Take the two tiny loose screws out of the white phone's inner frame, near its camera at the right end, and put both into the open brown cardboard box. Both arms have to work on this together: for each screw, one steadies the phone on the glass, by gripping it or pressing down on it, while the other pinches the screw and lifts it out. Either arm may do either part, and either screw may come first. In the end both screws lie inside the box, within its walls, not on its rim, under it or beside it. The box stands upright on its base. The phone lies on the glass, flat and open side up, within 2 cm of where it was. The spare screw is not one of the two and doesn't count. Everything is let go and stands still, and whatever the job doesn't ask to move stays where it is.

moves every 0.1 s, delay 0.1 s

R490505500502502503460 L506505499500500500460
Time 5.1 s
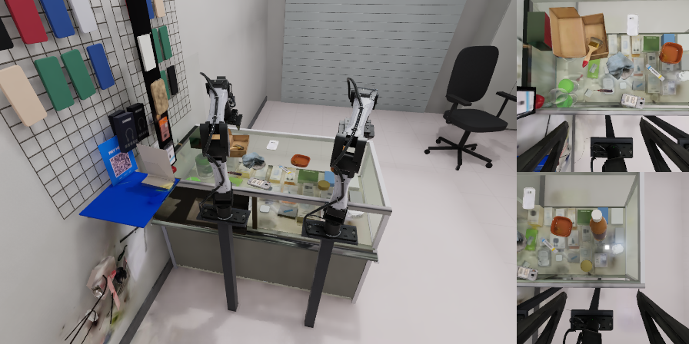C535 R603640502512588546598498479092 L466639532507589545597503477092

R481511500503504506460 L512510498500500500460
R469515499506507509460 L518513496499501501460
R462513499508510511460 L521511495498501501460
R460513497509512513460 L520510495498501502468
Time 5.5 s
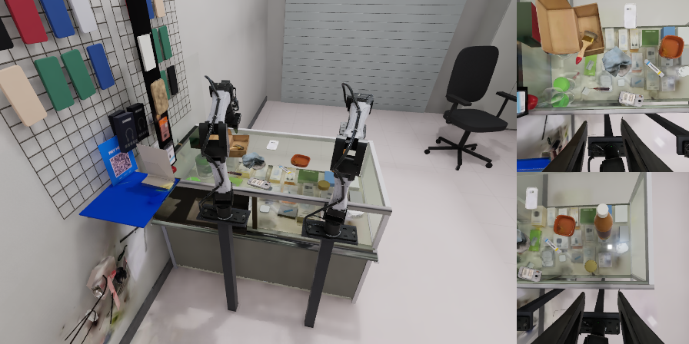C535 R597646503508588548597503477031 L471644531508591540597503474031

R461514498508514514478 L520512496498501502487
R462517498507515515500 L520514496497501502500
R463517498507515514500 L520514497496501502500
R465517497507516514500 L521515498496501502500
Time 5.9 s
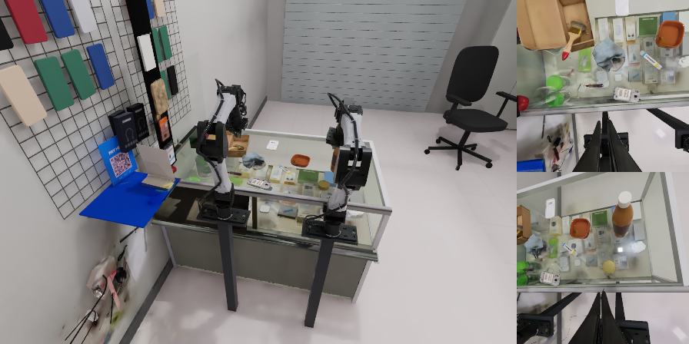C535 R582653503501584555594518471000 L479649528508593535595503469007

R466517497507517514500 L521518499495501503500
R468517497506517514500 L521518498495501503500
R469518498506517514500 L521518499496501502500
R469518499506518514500 L522517499496501502500
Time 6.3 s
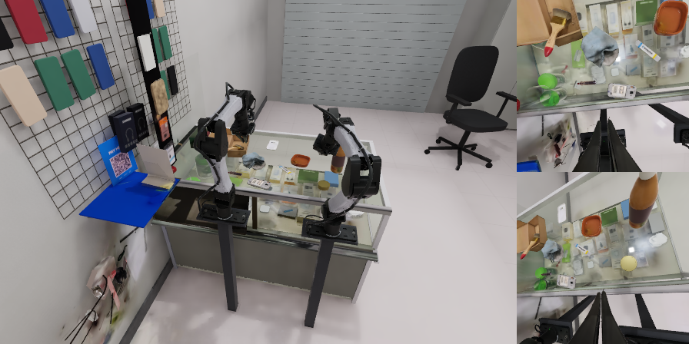C535 R570659503496580560588531465000 L485654526506596528594504465007

R471517498506518513500 L522517498495501502500
R472517499507518513500 L522518498495502503500
R473516500507519513500 L522519498495502503500
R474516500507519513500 L522519499495502502500
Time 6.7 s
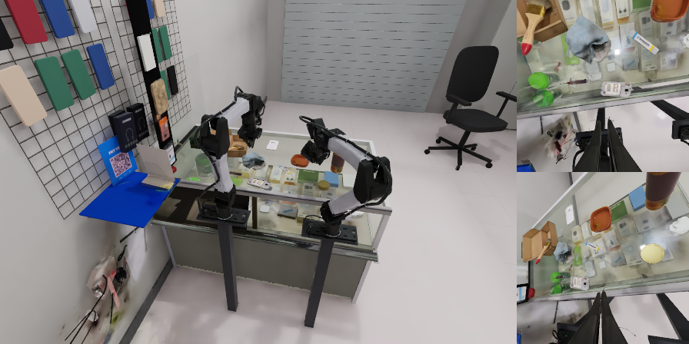C535 R555667502491575566579546459000 L493661525505598520592504460007

R474516501507519513500 L522519498495501502500
R474517501507519513500 L522520498495502502500
R475518502507519513500 L522520497495502502500
R475519502507519513500 L521522497495502502500
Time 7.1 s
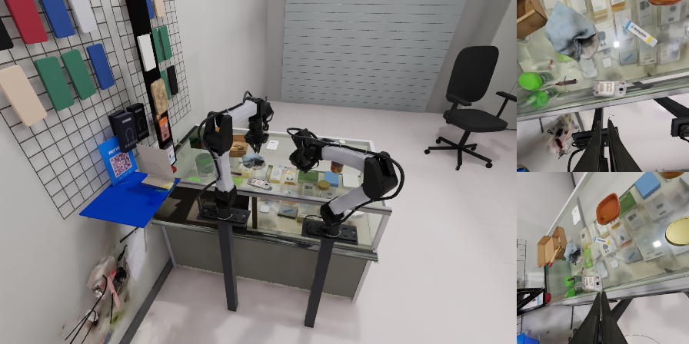C535 R542674502489569572567559454000 L500668523502599513590504456007

R475519503508519513500 L520524496494502502500
R475518503507518512500 L519524495494503501500
R477519504507518512500 L518525495494503501500
R476519506508518513500 L518526494494503501500
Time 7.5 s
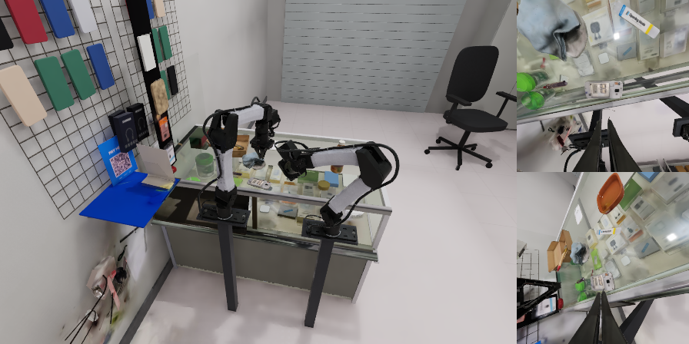C535 R529681503489563577553569451000 L505675522498600507588505452007

R477520505508517512500 L517526494493503501500
R479523507506513508500 L516528493494503500500
R479524509505510504500 L515528493496502500500
R480524509503507501500 L513527492496501500500
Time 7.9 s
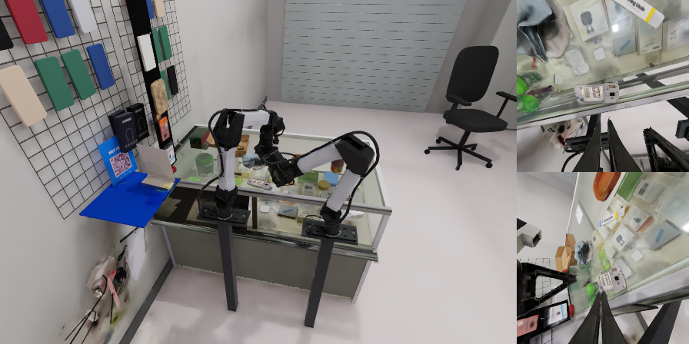C535 R518690505491557582538578450000 L510684521496600501586504449007

R487514506502505500500 L509518494497500500500
R486506508503504502500 L508520495
R483500512505503503500 L508521495
R481502512504503502500 L507523493
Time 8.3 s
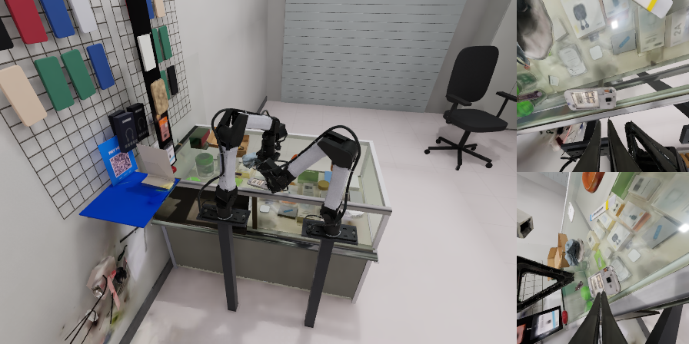C535 R515698506494558581538576448000 L512690519496600499585503448007

R485501510504502501500 L506519494
R486498509504502503500 L506515495
R488497509504502502500 L505513496
R488497509504502502500 L505512496
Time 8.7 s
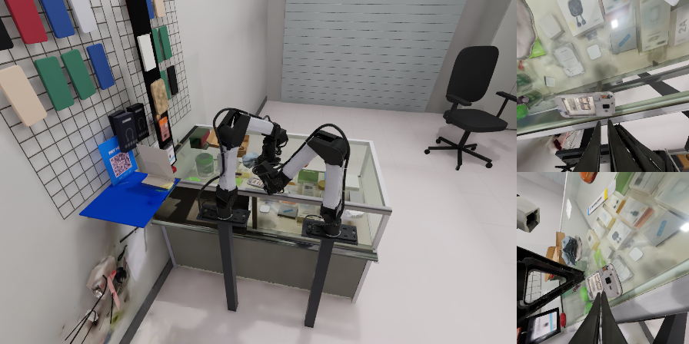C535 R512703508494558581538577448000 L513697518495600499585503448007

R489496509504502502500 L505511497
R490494508504502502500 L505509497
R491494508503502502500 L504509497
R490495509504502502500 L504510497
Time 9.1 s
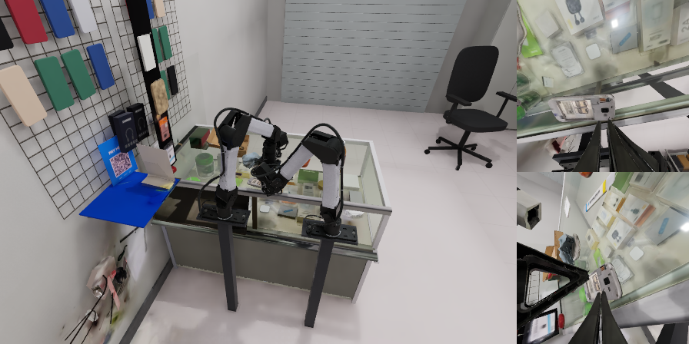C535 R510705509495558581538577448000 L513700517495600499585503448007

R491494508504502502500 L504509497
R493493507503502501500 L505506497
R494491507503502502500 L505503498
R494490506503502502500 L505502499
